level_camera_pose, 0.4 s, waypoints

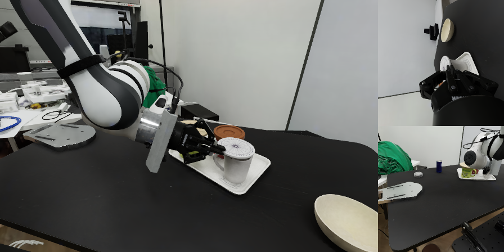R 91 269 419, 95 32 1, -32 94 -14, 9. Camera 392, 1 43 90, 100 -3 0
R523567355595532501468594486009

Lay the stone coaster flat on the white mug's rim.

R523567355594533501468594486000
